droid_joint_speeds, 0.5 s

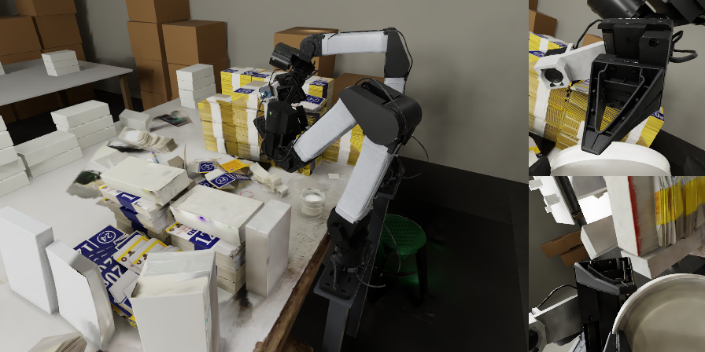R joints 13 95 89 -64 -59 42, 308 -10 394, -2 88 -48, -32 -46 -83, 2. L joints -16 78 29 57 56 -28, 285 4 383, 30 -95 8, -90 -26 35, 95. Camera -103 822 715, 42 -75 -51, -87 -49 0

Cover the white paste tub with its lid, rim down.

[0.00, 0.00, 0.00, 0.00, 0.00, 0.00, 1.00, -0.04, 0.05, -0.04, 0.07, -0.04, 0.03, 0.00]
